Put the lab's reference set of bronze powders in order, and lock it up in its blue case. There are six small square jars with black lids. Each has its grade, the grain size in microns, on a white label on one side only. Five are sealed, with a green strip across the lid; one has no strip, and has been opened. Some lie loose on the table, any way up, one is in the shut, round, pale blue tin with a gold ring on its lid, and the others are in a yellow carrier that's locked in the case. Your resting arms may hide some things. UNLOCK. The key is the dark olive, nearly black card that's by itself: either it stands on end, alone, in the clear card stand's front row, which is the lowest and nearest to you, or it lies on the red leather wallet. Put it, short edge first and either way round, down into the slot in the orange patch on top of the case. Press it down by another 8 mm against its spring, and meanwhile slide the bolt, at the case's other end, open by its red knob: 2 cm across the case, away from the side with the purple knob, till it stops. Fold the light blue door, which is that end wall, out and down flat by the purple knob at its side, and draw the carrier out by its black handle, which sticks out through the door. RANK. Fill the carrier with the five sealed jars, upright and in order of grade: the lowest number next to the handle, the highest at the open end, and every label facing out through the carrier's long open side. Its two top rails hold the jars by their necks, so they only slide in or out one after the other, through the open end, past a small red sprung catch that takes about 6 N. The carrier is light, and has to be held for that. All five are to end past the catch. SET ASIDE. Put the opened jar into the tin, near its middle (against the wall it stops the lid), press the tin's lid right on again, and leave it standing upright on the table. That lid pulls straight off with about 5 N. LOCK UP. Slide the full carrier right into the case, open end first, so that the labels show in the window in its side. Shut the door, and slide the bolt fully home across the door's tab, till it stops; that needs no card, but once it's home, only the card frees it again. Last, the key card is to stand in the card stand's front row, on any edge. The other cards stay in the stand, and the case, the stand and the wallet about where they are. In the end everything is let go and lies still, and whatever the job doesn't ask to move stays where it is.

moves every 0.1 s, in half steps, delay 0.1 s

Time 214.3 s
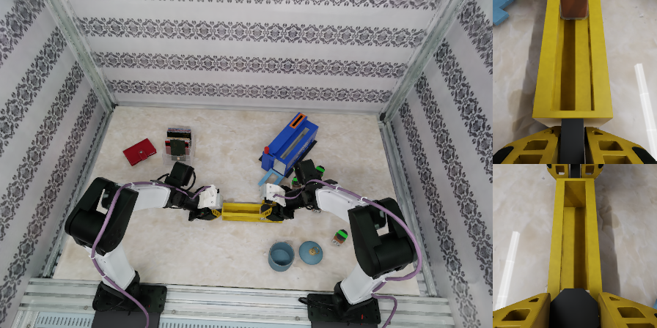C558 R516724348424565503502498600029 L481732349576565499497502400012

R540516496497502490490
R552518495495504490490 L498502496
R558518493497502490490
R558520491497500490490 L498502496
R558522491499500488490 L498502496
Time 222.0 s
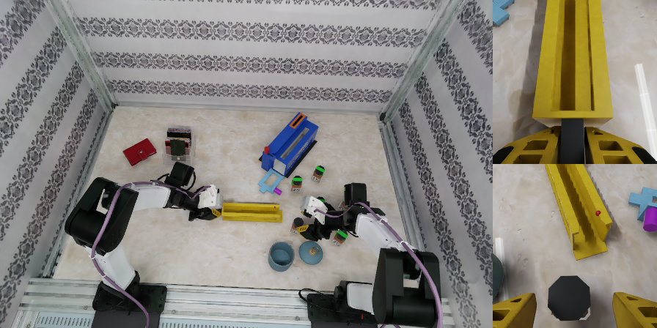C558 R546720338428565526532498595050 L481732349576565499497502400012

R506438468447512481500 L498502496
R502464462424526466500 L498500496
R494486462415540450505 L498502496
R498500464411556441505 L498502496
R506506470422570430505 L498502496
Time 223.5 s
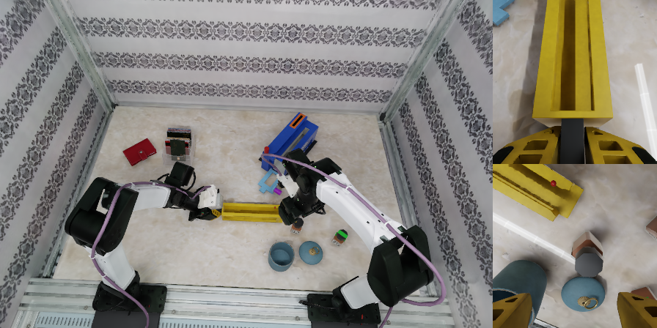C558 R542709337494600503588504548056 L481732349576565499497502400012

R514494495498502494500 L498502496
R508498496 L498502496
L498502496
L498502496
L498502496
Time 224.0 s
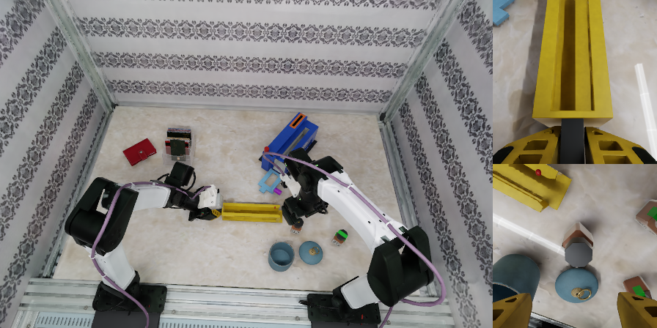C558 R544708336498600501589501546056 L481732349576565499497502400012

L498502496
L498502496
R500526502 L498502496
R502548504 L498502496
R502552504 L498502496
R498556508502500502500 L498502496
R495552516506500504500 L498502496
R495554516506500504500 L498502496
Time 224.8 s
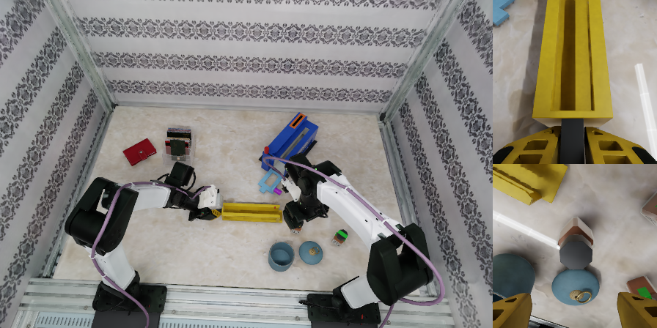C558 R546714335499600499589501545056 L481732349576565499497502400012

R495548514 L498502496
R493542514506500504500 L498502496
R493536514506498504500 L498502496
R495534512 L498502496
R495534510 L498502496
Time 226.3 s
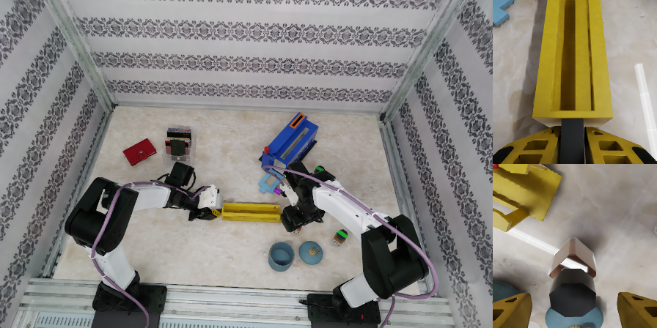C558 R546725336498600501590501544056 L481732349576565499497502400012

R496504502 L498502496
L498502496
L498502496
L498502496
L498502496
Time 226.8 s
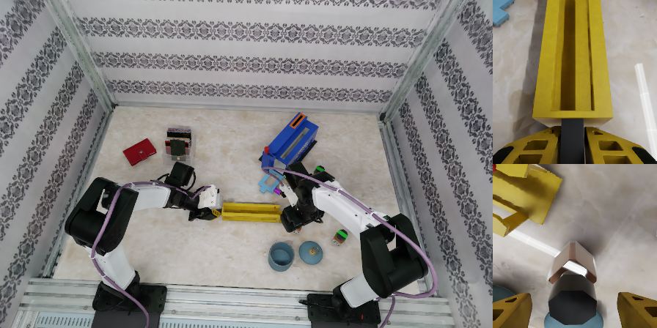C558 R545726337498600502589501545056 L481732349576565499497502400012

R500500498498500498460 L498502496
R502500498498502498460 L498502496
R500498500500502500463 L498502496
R502498502500502500472 L498502496
R500498502500502500472 L498502496
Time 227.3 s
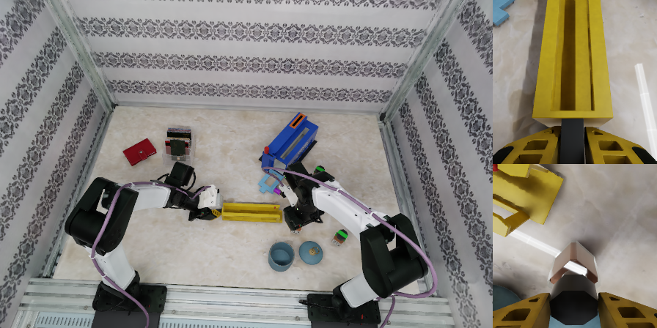C558 R545726337498600502589501545029 L481732349576565499497502400012

R500498500500500500472 L498502496
R500484500 L498502496
R500470500 L498502496
R496436492 L498502496
R491404482 L498502496
R482376457 L498502496
R472360427 L498502496
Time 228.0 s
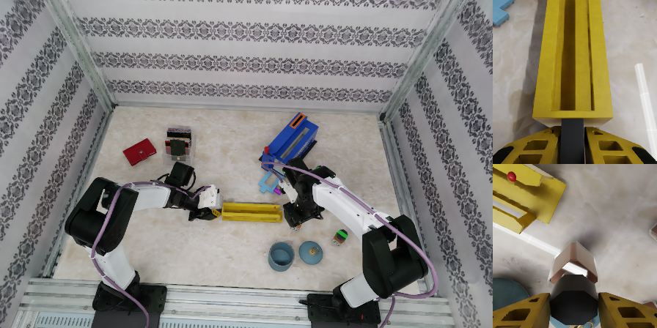C558 R544719337497600502589501545029 L481732349576565499497503400012

R465370398 L498502496
R466388384494506496490 L498502496
R478436393492510494490 L498502496
R492470414494514494490 L498502496
R501490440496514496490 L498502496
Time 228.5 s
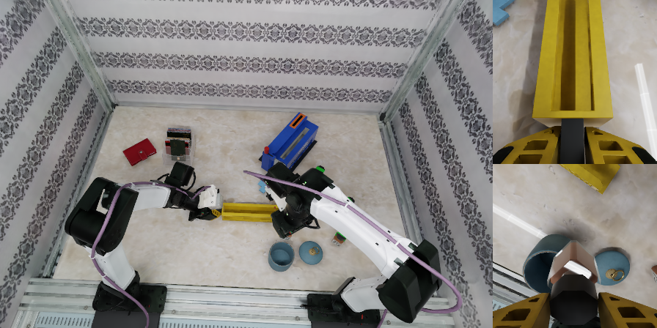C558 R533701322496600503587502550029 L481732349576565499497503400012

R504496454498512496490 L498502496
R506498460498510496490 L498502496
R506496466500508498490 L498502496
R508496470502508498490 L498502496
R507494474502506500490 L498502496
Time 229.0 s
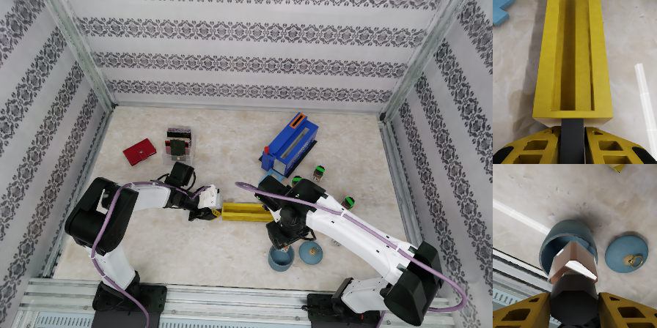C558 R530702316497600500588502547029 L481732349576565499497503400012

R505494476 L498502496
R503494478 L498502496
R505492482 L498502496
R505490490504504502490 L498502496
R508490494504504502490 L498502496
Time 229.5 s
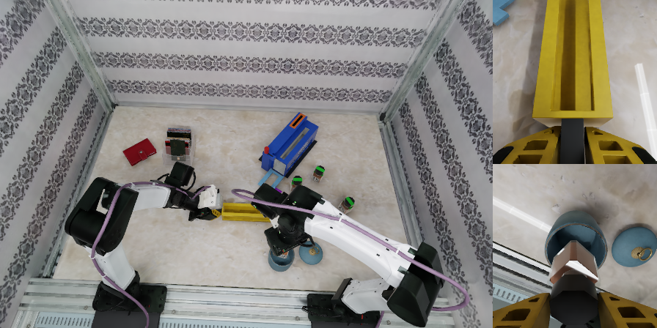C558 R529703312499600499589501546029 L481732349576565499497503400012

R508488496504504502490 L498502496
R508488496504502502490 L498502496
R508488496 L498502496
R508490496 L498502496
R508494496 L498502496
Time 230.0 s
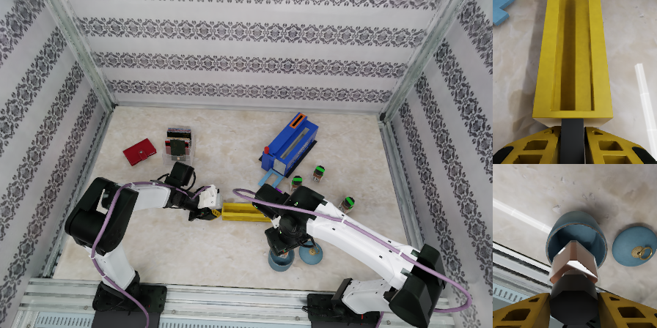C558 R529702312497600501589502545029 L481732349576565499497503400012

R506500496 L498502496
R506502496 L498502496
R506502496 L498502496
R504500498 L498502496
R504500498 L498502496
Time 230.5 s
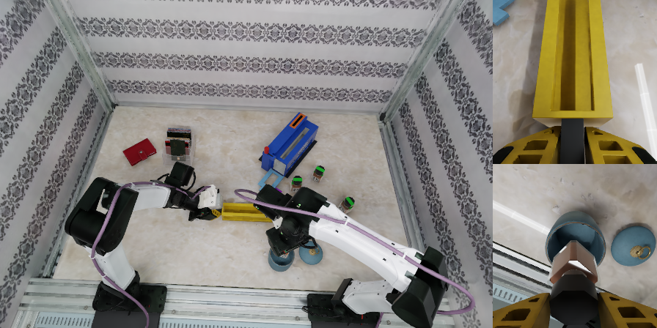C558 R530702312497600502590502545029 L481732349576565499497503400012

L498502496
L498502496
L498502496
L498502496
L498502496
R500512500502500502490 L498502496
R500526500 L498502496
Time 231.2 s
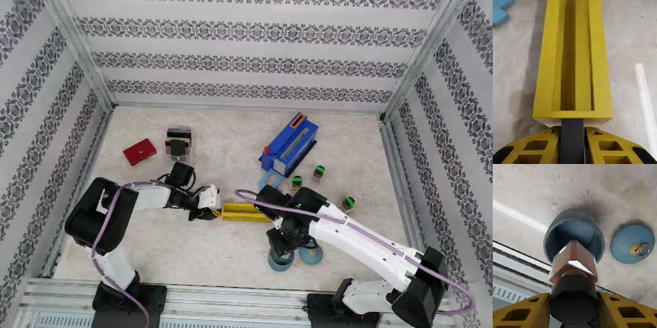C558 R530702311498600501590501545029 L481732349576565499497503400012

R498524502 L498502496
R489512511506500506490 L498502496
R481518517509500510490 L498502496
R481532515509500510490 L498502496
R481546515507500510490 L498502496
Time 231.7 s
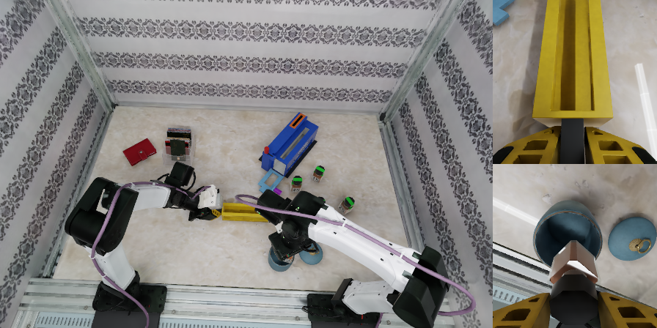C558 R533707309501600499590499545030 L481732349576565499497503400012

R479550517509500510490 L498502496
R479566517504500508490 L498502496
R477578517 L498502496
R473582521 L498502496
R471588522 L498502496
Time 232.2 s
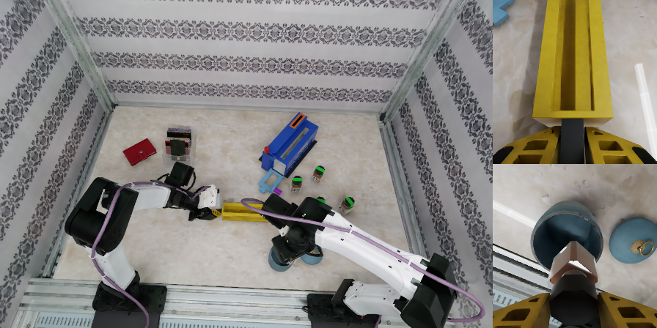C558 R534707309498600502590501545030 L481732349576565499497503400012

R473594521 L498502496
R473600519 L498502496
R477604515 L498502496
R500500500500500500490 L498502496
R500500500500500500490 L498502496
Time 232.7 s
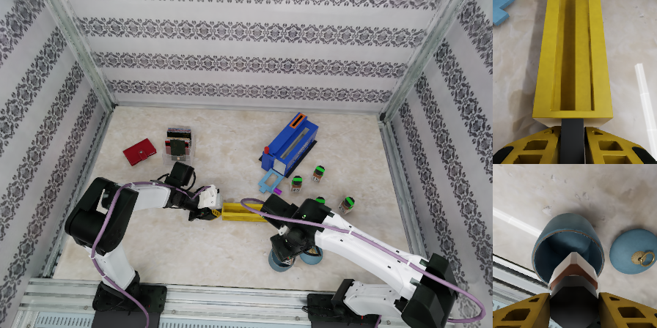C558 R533711311497600505590501544030 L481732349576565499497503400012

R496466502 L498502496
R490464509506500508490 L498502496
R490474507504500506490 L498502496
R492484506 L498502496
R492486506 L498502496
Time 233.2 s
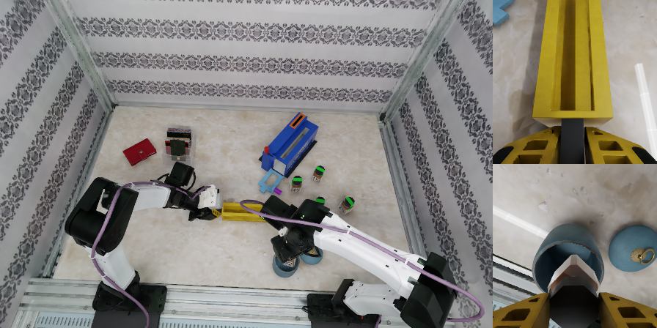C558 R534710310498600504590500544030 L481732349576565499497503400012

R490486509504500506490 L498502496
R488486509504500506490 L498502496
R490486507504500506490 L498502496
R492490506 L498502496
R496494502 L498502496
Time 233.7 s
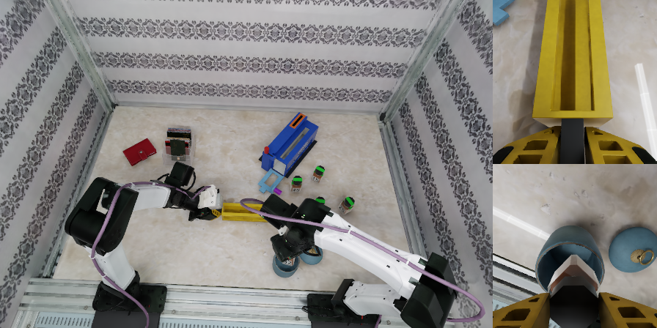C558 R533709311497600505590501544030 L481732349576565499497503400012

L498502496
L498502496
L498502496
R500504496504500502490 L498502496
R500508492508500506490 L498502496
R500510492508500506490 L498502496
R503518490510502505490 L498502496
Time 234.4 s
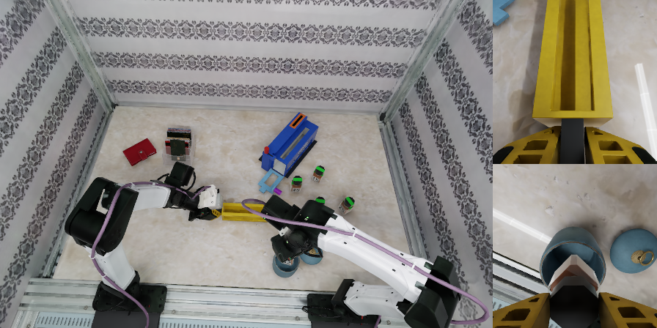C558 R533707310494600508589502545030 L481732349576565499497503400012

R502526492512502505490 L498502496
R500524496512502503490 L498502496
R496524502510502505490 L498502496
R492526506508504506490 L498502496
R492528506508504504490 L498502496
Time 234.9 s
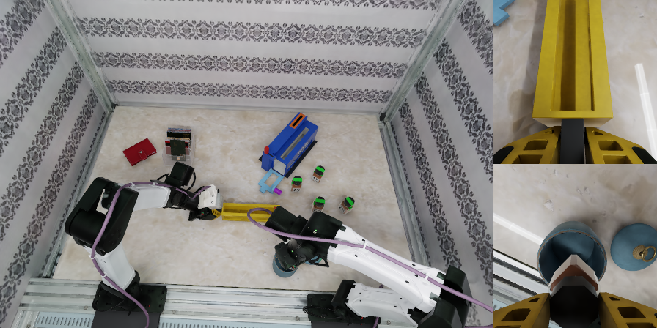C558 R534708307492599512589501546030 L481732349576565499497503400012

R492534506506502502490 L498502496
R492536506 L498502496
R492532506 L498502496
R492532506 L498502496
R492532506 L498502496
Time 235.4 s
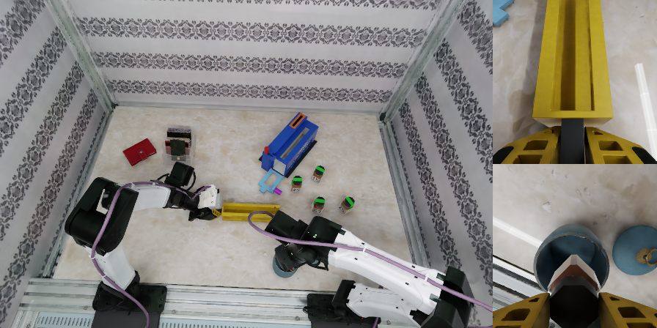C558 R534711307492599514589501545030 L481732349576565499497503400012

R492532506 L498502496
R492532508 L498502496
R492534508 L498502496
R492534506 L498502496
R492534506 L498502496
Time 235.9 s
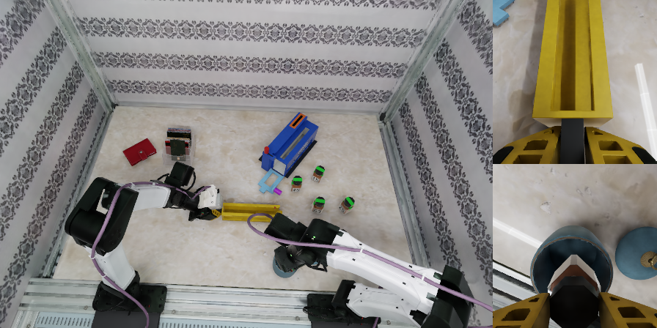C558 R534714307491599515589501545030 L481732349576565499497503400012

R492534506 L498502496
R492532506 L498502496
R492534506 L498502496
R492534506 L498502496
R492538506 L498502496
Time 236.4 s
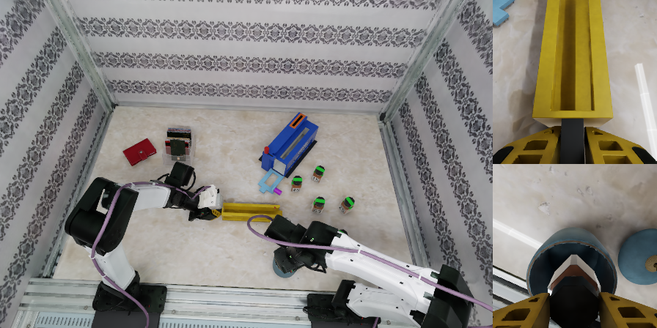C558 R534717307491598515589502545030 L481732349576565499497503400012

R494540506 L498502496
R494540506 L498502496
R494540506 L498502496
R494532506 L498502496
R494528506 L498502496
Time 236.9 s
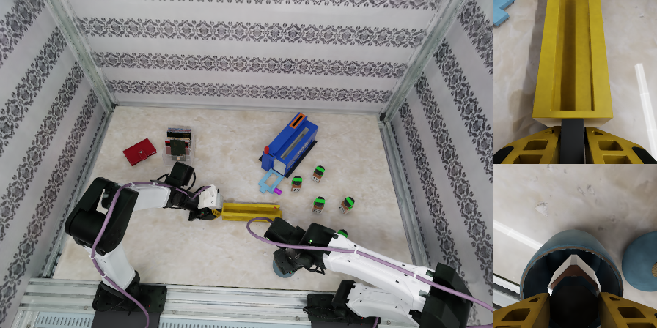C558 R534721307491598515589502545030 L481732349576565499497503400012

R494522506 L498502496
R496522504 L498502496
R498524504 L498502496
R498524504 L498502496
R498518502 L498502496
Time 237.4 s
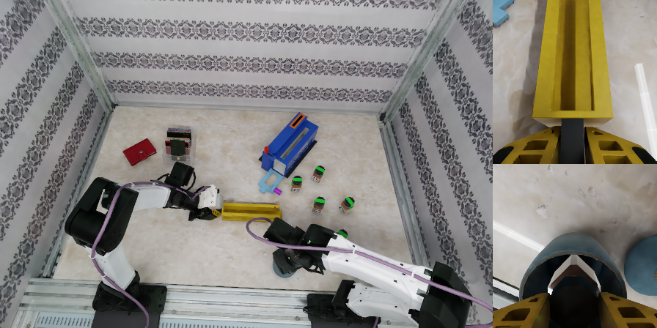C558 R534722307491598515589502545030 L481732349576565499497503400012

R496508504 L498502496
R496504502 L498502496
L498502496
L498502496
L498502496
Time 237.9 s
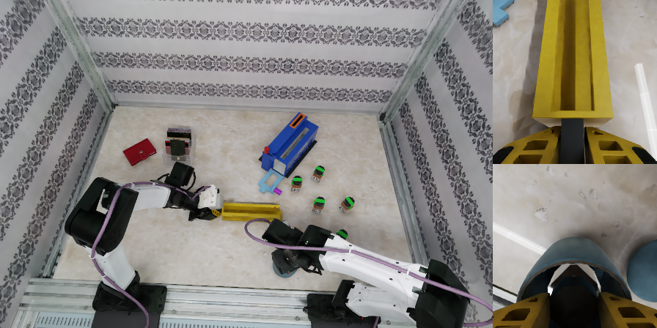C558 R533723308490598516589501545030 L481732349576565499497503400012

L498502496
R502500500 L498502496
L498502496
R500498500498500500514 L498502496
R500498500498500500505 L498502496
L498502496
R502502496 L498502496
R502488496 L498500496
R502476496 L498502496
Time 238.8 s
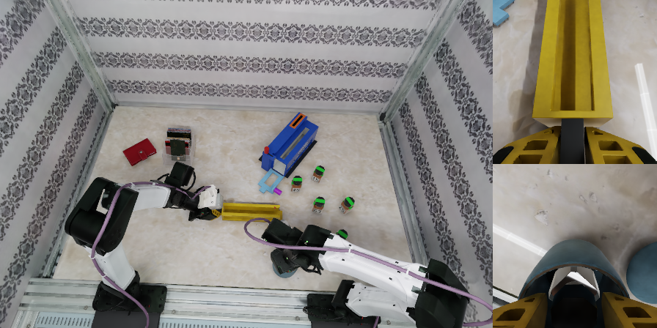C558 R533723308490598517590501545035 L481732349576565499497503400012

R504452496498498500504 L498502496
R504430498 L498502496
R524422503492530502522 L498502496
R550428503486564501520 L498502496
R572446502478590501530 L498502496
R578460496474602501521 L498502496
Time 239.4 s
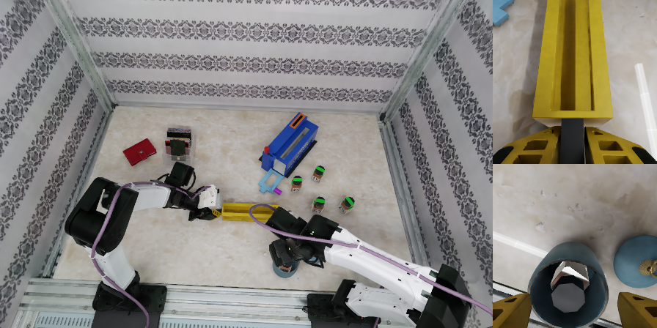C558 R535714312492598518596503528061 L481732349576565499497503400012

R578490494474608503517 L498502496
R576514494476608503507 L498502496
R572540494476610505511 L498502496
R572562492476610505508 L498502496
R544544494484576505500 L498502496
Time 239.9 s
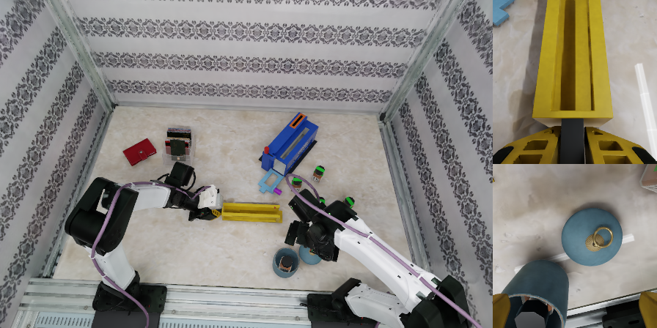C558 R551717314501600507591502459088 L481732349576565499497503400012

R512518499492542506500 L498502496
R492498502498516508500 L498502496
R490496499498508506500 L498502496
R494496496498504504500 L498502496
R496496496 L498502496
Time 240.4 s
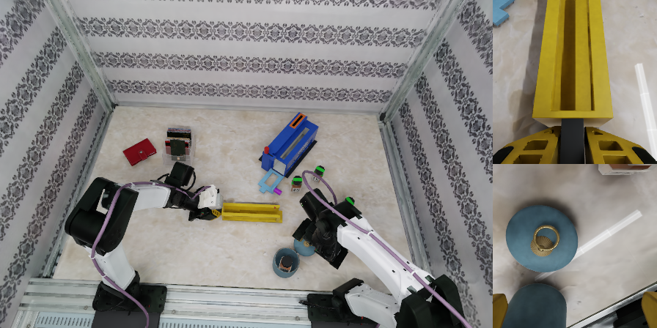C558 R555721314501600503578501437090 L481732349576565499497503400012

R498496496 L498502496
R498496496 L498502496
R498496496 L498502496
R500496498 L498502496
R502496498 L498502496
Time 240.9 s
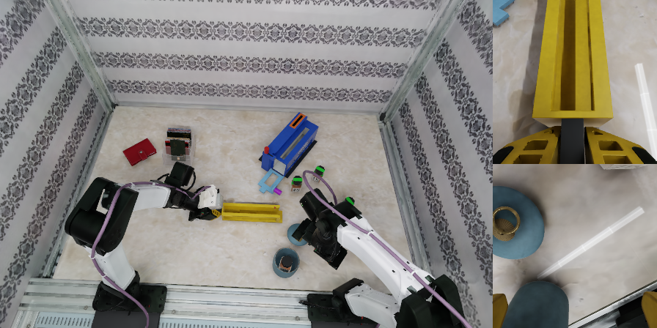C558 R554721313499600502577502436090 L481732349576565499497503400012

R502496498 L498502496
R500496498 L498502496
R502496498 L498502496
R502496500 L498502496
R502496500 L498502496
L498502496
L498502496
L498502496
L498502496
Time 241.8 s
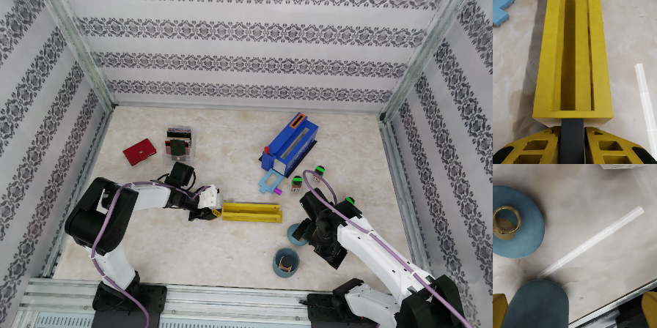C558 R554721313499600502577502436090 L481732349576565499497503400012

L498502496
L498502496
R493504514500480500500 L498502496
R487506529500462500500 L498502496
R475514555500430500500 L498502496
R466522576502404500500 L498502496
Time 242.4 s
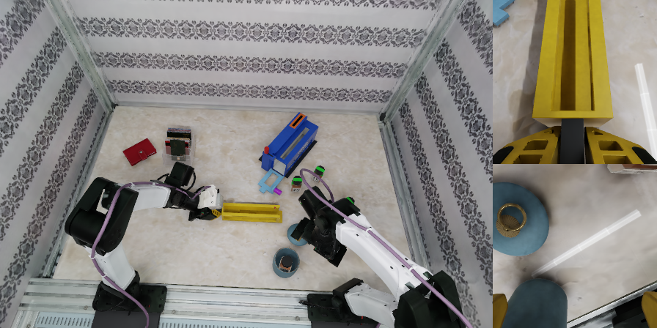C558 R554721315500600500583500444090 L481732349576565499497503400012

R457524596506386504500 L498502496
R453526605510378505500 L498502496
R466518580510410507500 L498502496
R479514551510444505500 L498502496
R489508529508470506500 L498502496
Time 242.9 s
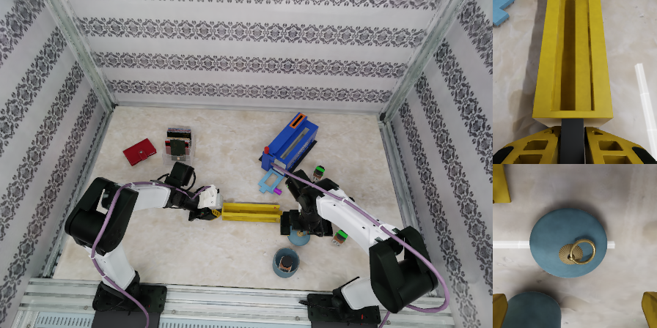C558 R548724328500600498600500500090 L481732349576565499497503400012

R493508520506484504500 L498502496
R493508520506492504500 L498502496
R493508520506496504500 L498502496
R493506518506498504500 L498502496
R495504512 L498502496
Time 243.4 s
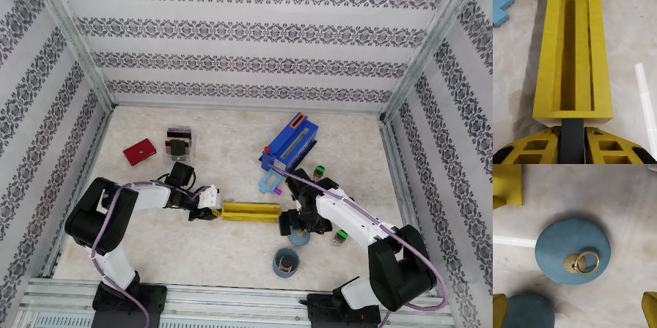C558 R547725330499600500600501510090 L481732349576565499497503400012

R496502506 L498502496
L498502496
L498502496
R502502496 L498502496
R502502496 L498502496
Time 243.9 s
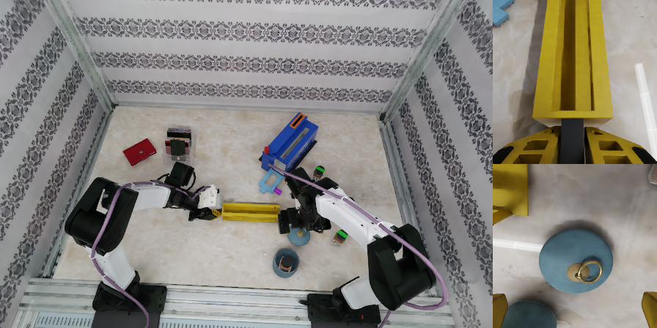C558 R547725331498600502599502511090 L481732349576565499497503400012

R502502496 L498502496
R502502496 L498502496
R502502496 L498502496
R502502496 L498502496
R502502496 L498502496
R502502496 L498502496
R502502496 L498502496
R502502496 L498502496
R502502496 L498502496
R502502496 L498502496
R502502496 L498502496
R502502498 L498502496
L498502496
L498502496
L498502496
R500524498 L498502496
R500548500 L498502496
R500560502 L498502496
R495558510 L498502496
R491544520508500504500 L498502496
R489534523508500504500 L498502496
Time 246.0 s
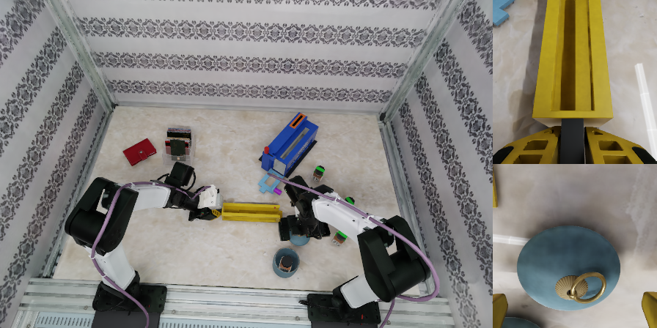C558 R548735329500600498599500510090 L481732349576565499497503400012

R489520521508500504500 L498502496
R491508516508500504500 L498502496
R493502512506500502500 L498502496
R495500510 L498502496
R494500508 L498502496
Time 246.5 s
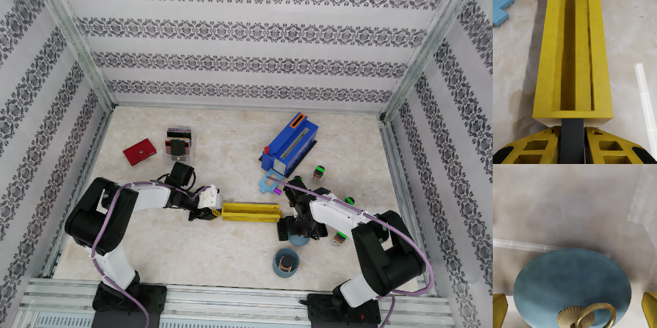C558 R547738330499600500599501510090 L481732349576565499497503400012

R494500508 L498502496
R494500506 L498502496
R496500504 L498502496
R498498504500500502495 L498502496
R500498504500500500495 L498502496
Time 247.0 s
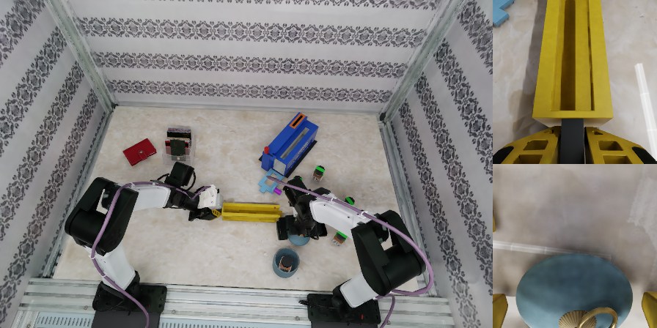C558 R547738331499600501600501510089 L481732349576565499497503400012

R500498502500500500490 L498502496
R498498502500500500490 L498502496
R498498502502500502490 L498502496
R498498502502500502490 L498502496
R498498502502500500490 L498502496
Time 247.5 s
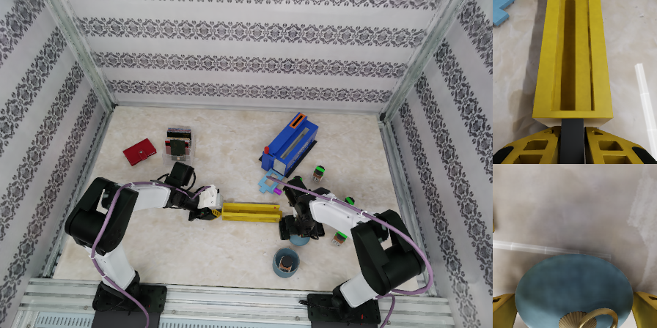C558 R547738331499600501600501510075 L481732349576565499497503400012

R498498502502500500490 L498502496
R498498502502500500495 L498502496
R500498504500500500495 L498502496
R500498502500500500495 L498502496
R500498502500500500505 L498502496
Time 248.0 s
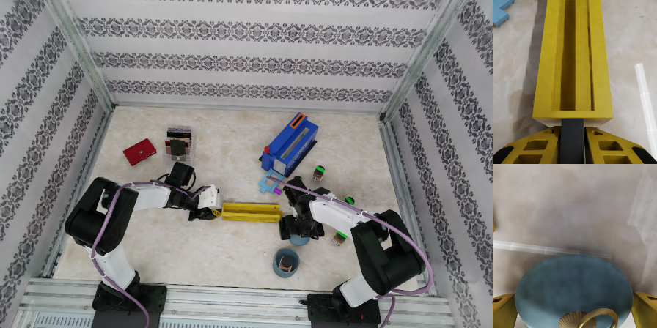C558 R547738331499600501600501510074 L481732349576565499497503400012

R498484502 L498502496
R498470502 L498502496
R498438500 L498502496
R501414490 L498502496
R498378468 L498502496
R495358448 L498502496
R477384401490500497500 L498500496
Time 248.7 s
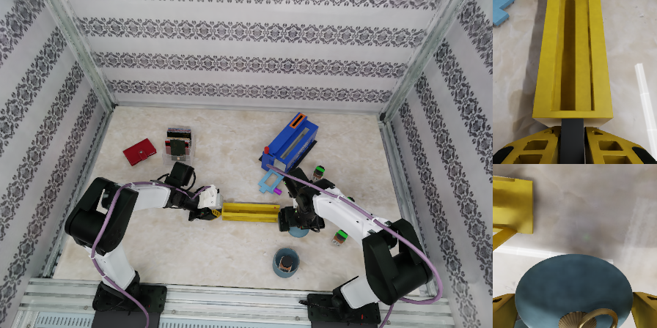C558 R544725334496600506599503510074 L481732349576565499497503400012

R465422366488502495500 L498502496
R460470340484504491500 L498502496
R464496344484508491500 L498502496
R490528390485514489500 L498502496
R513544437489518489500 L498502496
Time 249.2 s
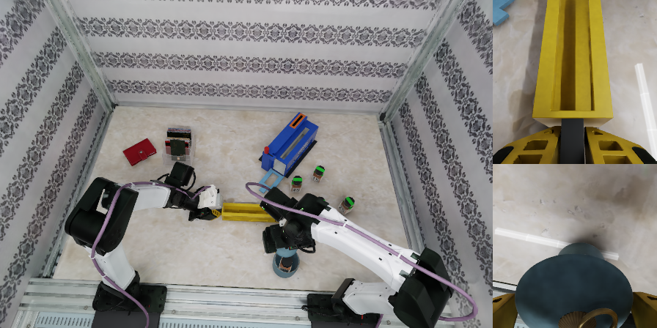C558 R531712313493600505598506518074 L481732349576565499497503400012

R523534475494518492500 L498502496
R516520491498512496500 L498502496
R506506498 L498502496
R506504498 L498502496
R508504496 L498502496
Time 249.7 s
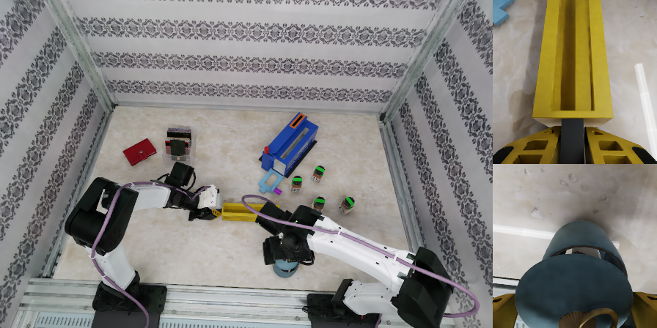C558 R532717307497600501599503510074 L481732349576565499497503400012

R510504495 L498502496
R508504496 L498502496
R506502498 L498502496
L498502496
L498502496
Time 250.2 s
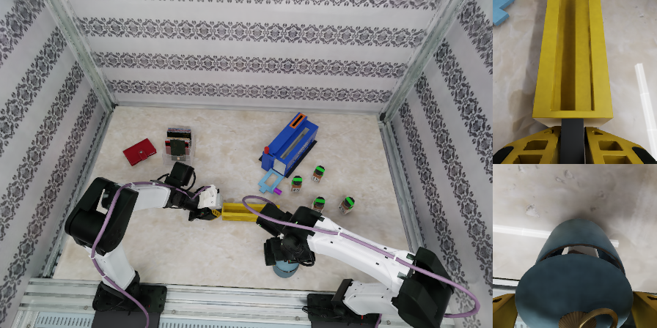C558 R533717307498600501600502509074 L481732349576565499497503400012

L498502496
L498502496
L498502496
R504502500 L498502496
R504504500 L498500496
R506506500 L498500496
R504506502 L498502496
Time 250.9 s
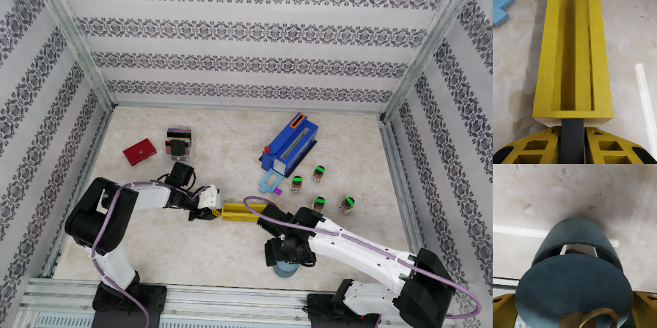C558 R533718306498600501600502509074 L481732349576565499497503400012

R504504502 L498502496
R502502504 L498502496
R500500504 L498502496
R500500504 L498502496
R500500504 L498502496
R500500504 L498502496
R500500504 L498502496
L498502496
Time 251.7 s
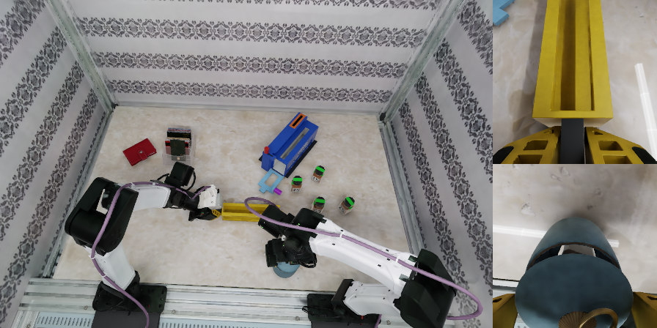C558 R534718306498600501600502509074 L481732349576565499497503400012

L498502496
L498502496
L498502496
R500502500 L498502496
R500506500 L498502496
R500508500 L498502496
R500510500 L498502496
R500512500 L498502496
R498512500 L498502496
